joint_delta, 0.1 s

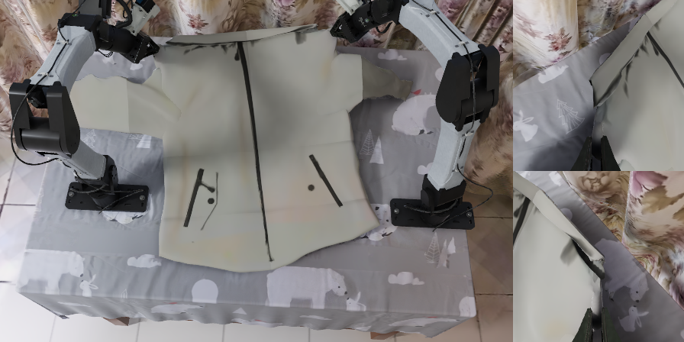R joints 24 108 98 -48 -24 -19, 402 -145 185, 27 56 -78, 79 -60 -16, 9. L joints -2 79 63 -43 32 25, 329 301 179, 42 -54 -73, -64 -75 19, 9. Camera -449 10 1144, 43 2 -90, 5 -100 0

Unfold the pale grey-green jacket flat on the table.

R496462402616513490491 L487480440607480503491
